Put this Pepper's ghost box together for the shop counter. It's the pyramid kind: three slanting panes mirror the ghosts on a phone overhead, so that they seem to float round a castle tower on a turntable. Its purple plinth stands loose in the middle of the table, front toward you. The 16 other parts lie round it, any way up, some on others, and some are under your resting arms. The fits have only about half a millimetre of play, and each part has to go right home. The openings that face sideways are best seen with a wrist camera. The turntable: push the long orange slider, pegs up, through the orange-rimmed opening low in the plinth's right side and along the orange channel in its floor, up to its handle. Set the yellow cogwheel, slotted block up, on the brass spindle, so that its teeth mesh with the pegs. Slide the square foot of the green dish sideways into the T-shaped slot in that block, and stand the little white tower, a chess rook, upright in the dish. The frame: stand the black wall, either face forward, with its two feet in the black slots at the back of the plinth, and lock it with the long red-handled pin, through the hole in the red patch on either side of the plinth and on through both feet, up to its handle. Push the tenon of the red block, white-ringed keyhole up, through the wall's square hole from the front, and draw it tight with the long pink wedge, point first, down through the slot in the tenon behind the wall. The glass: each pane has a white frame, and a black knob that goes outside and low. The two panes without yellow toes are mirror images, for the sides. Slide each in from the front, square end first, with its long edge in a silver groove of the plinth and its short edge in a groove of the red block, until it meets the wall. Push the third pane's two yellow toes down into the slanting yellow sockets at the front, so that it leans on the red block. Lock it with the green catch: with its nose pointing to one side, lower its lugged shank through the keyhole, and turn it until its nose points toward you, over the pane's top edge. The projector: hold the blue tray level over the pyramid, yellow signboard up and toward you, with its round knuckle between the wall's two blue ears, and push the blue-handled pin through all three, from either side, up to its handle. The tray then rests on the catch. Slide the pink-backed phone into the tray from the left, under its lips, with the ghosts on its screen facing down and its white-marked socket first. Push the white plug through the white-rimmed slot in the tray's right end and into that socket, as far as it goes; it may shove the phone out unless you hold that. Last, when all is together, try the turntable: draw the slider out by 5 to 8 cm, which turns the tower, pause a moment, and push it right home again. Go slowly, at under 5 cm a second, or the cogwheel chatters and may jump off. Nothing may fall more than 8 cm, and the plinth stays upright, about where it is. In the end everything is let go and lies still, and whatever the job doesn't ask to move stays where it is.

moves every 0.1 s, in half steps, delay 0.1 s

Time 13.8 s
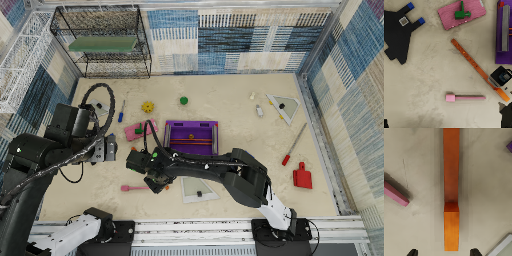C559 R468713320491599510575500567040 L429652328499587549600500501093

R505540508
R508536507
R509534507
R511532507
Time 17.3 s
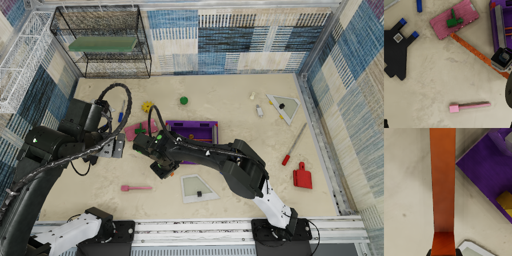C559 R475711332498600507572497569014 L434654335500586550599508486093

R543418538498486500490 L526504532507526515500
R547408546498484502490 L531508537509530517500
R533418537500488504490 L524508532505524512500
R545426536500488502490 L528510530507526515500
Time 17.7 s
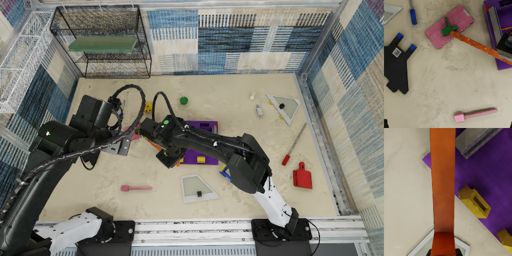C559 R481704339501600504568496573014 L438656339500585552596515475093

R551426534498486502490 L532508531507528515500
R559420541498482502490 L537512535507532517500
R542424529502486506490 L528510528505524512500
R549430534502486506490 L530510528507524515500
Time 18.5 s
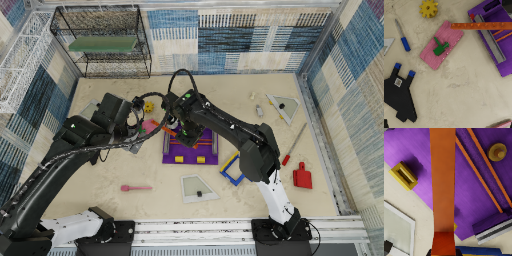C559 R498697353505600499561498579014 L447660347502583555584529454093

R554446532503482510490 L536510525509526515500
R563446535503480510490 L542514527509530517500
R548452524503482510490 L532514521507524513500
R558454523503482508490 L534512523507524515500
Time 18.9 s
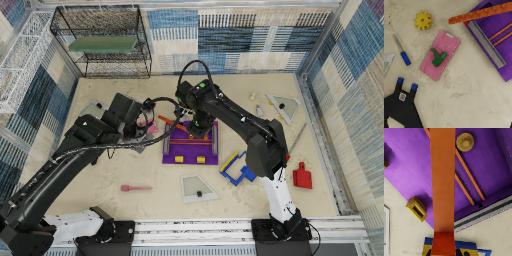C559 R507694360503600499556500583014 L452662350503582557576535445093

R563458519503480508490 L538512521509526515500
R573460522501478508490 L546516524509530517500
R553460514503482508490 L535514519507522513500
R557460517503484510490 L537514519507522515500
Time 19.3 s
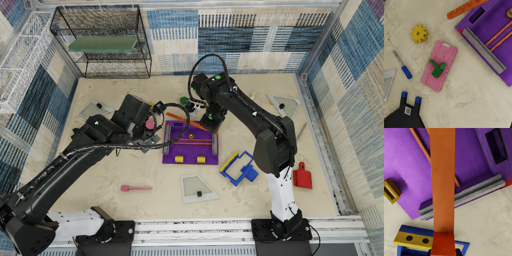C559 R518693366502600498550501586014 L458665353505581559566542438093

R561462511503480510490 L541514517509524515500
R571460514503478510490 L549518518509530517500
R553460510505482510490 L537516515507524513500
R558460509505482508490 L537514515507524515500
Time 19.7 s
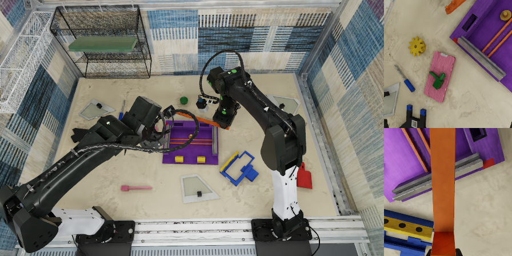C559 R529692370500600497545503589014 L463667355506579561556548432093

R562462503505480508490 L541514515509524515500
R572462504505478510490 L549520514511528517500
R554462500505482510490 L537518511507522515500
R560462503507482511490 L537518511509524515500
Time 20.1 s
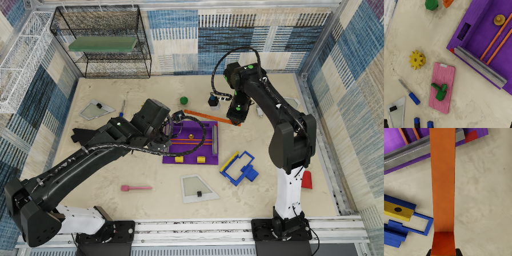C559 R540691372499600497539504592014 L469670356508578562544553428093

R560462497505480510490 L541516511509524515500
R571462496505476510490 L551522510511528517500
R553464494507482509490 L542518507507522513500
R557464488507482509490 L540518507509524513500
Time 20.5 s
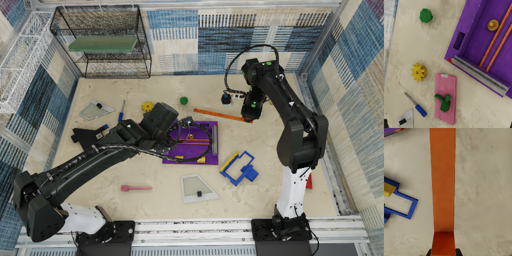C559 R550690374497600497533504594014 L474673357509576564533558426093

R560464483507478509490 L542516505511524515500
R569462485507476511490 L550522504511528517500
R553464488507482509490 L542520503507522515500
R555474484507482509490 L540522503509522515500
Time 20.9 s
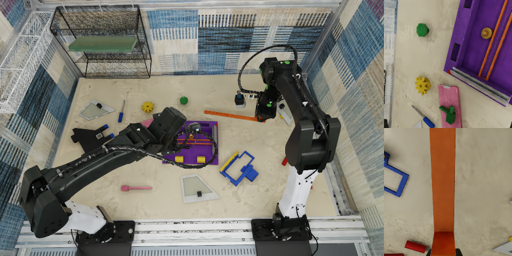C559 R564689374495600497526504596014 L481676357512575565518563425093

R556482478507478509490 L542520501511524515500
R564486477509476511490 L550526498511528517500
R547480488511482509490 L540520501509522513500
R539500495513484507490 L538520501509522513500
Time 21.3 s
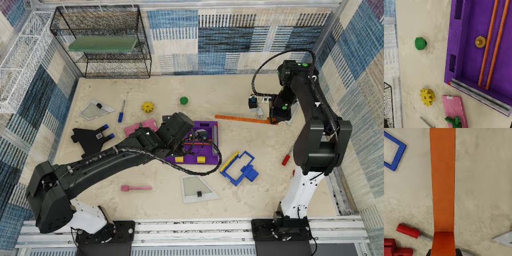C559 R575690371493600496520505598014 L487680356514573567505567426093

R530520496513482507490 L540520499511524515500
R535538495511482507490 L551524494511528517500
R528520502513488507490 L541522495509522515500
R528524504516490505490 L539522495509522515500
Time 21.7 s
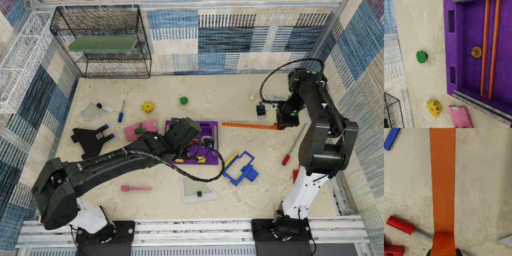C559 R582697369492600495513506599014 L492683355516572568492570429093

R520534502516488505490 L539522493511522515500
R523550494512488505490 L547526490513526517500
R518530501514490505490 L539524491509522513500
R510532505516492505490 L541526489511524515500
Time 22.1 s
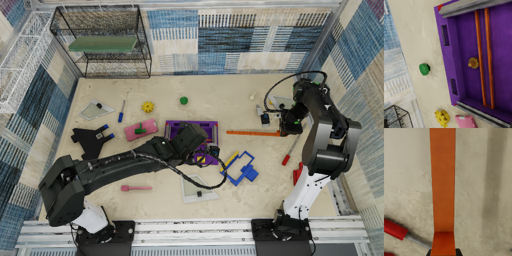C559 R587707366490599495509505599014 L497686354518570569480572433093

R498544502516492505490 L545526487513526517500
R492550495512492505490 L547528484513526517500
R476540504512494505490 L554536476514532521500
R463532517514496503490 L558540474518534524500
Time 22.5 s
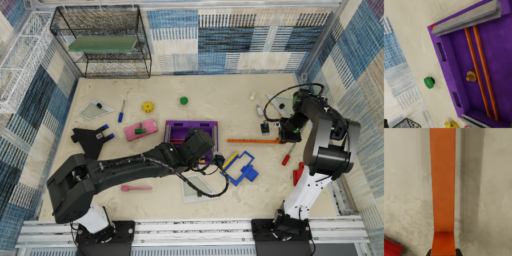C559 R588717364490599496506504600014 L503691351521568570466573440093

R457524517512496503490 L558540470520536526500
R457516513510498505490 L554538472518534524500
R465506511508502505490 L544528477517530519500
R477500508506504504490 L531514488513520511500
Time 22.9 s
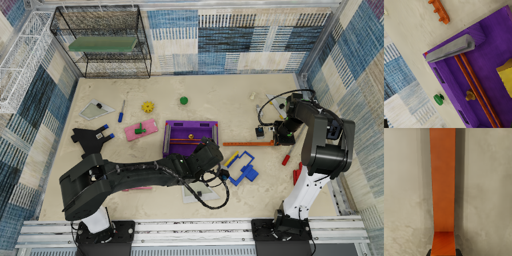C559 R584722365490599500502500600014 L511697346525566571448571453093

R483496507504504504490 L527512490511516509500
R488494503 L525514488509514509500
R490494501 L523520486509514511500
R490494499 L519522483507514511500
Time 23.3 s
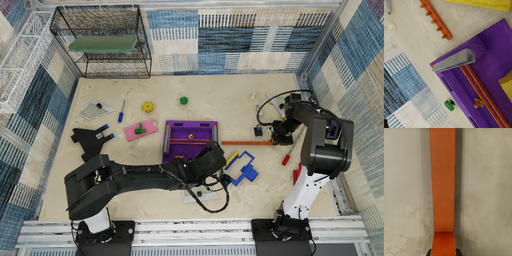C559 R583722366489599502503499600014 L515698344528563572441571461093

R490494499 L517520485505512510500
R490494499 L517518487505512508500
R490494499 L517516487505512508500
R492494499 L517516487506510506500
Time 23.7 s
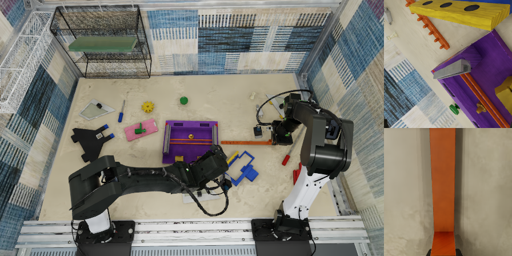C559 R582722366489599502504499600014 L516700342529562572437570466093

R496494500 L513514491504508506500
R498494500 L509512493502506504500
R500494500 L504510496
R500494500 L504510496
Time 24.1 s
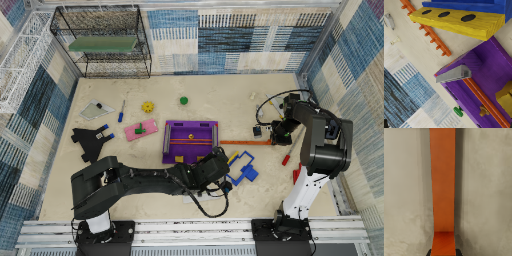C559 R581722365488599501504499600014 L518701341531561573434569469093

R500494500 L504510496
R500494500 L504510496
L504510496
L502508496
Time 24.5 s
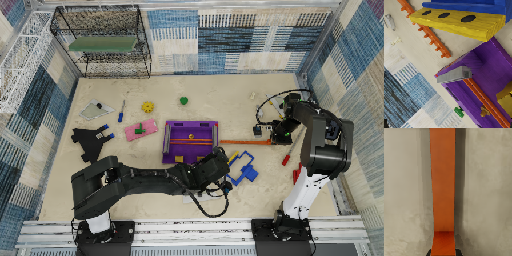C559 R581722366488599502504498600014 L518701341531561573434569470093

L502504496
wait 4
R496500498498500502490
R492500495496500504490
R490500495
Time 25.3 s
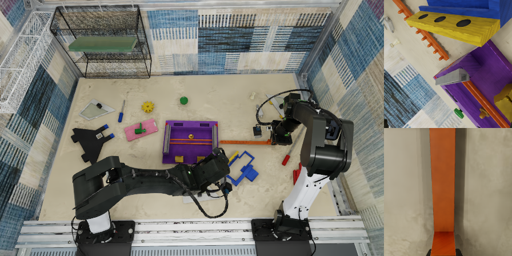C559 R581722365487599501504499600014 L518702341531562573433568470093

R488500499
R492500503
R496500504
R498500504
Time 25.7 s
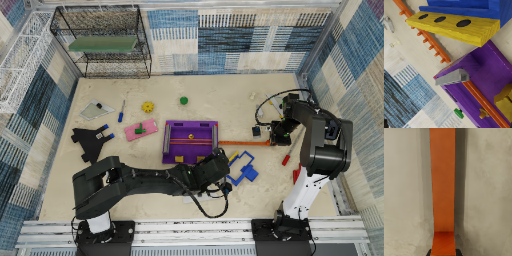C559 R580722364486599500504501600014 L518702341531562572433568470093

R500500504
R500500504
R500500504
R500500504
R500500504
R500500504
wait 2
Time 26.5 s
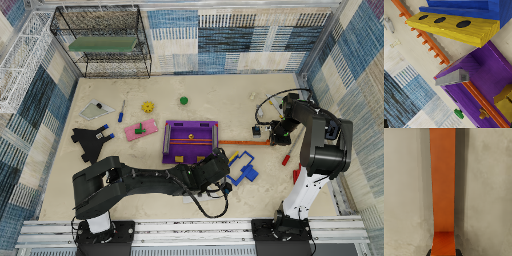C559 R580721365486599500504500600014 L518702341531562572433568470093

hold
hold
hold
hold
R500504500
R500504500
R500504500
R500504500
R500504500
R500504500
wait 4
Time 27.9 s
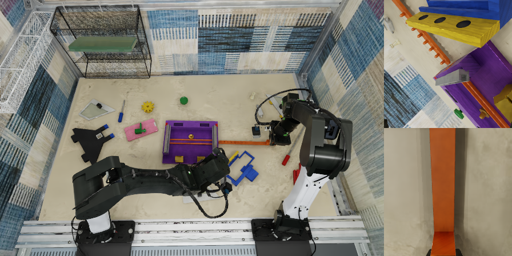C559 R580722365486599500504501600014 L518702341531562572433568470093

hold
R498500500
R496500500
R492500501
R492502501
R490502501
R492502501
R490502499
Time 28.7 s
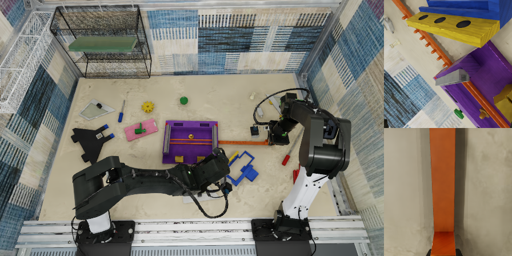C559 R578722365486599500504501600014 L518702341531562572433568470093

R492502499
R494502498
R496502498
hold
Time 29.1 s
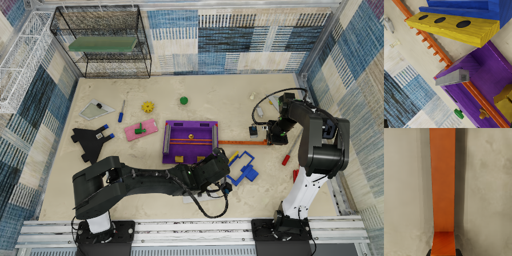C559 R577722365486599500504501600014 L518702341531562572433568470093

hold
hold
hold
hold
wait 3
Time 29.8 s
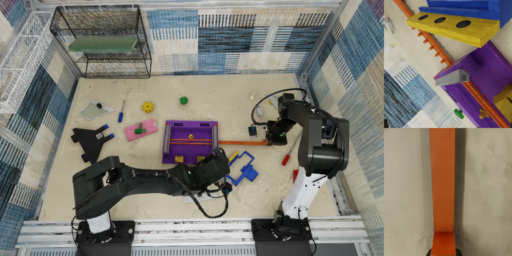C559 R576722365486599500504501600014 L518702341531562572433568470093

R504498500
R504498500
R504498500
R504498500
R504498500
R504498500 L492496527494496504460
R504498500 L481490557487492509460
R504498500 L483488561487490509460
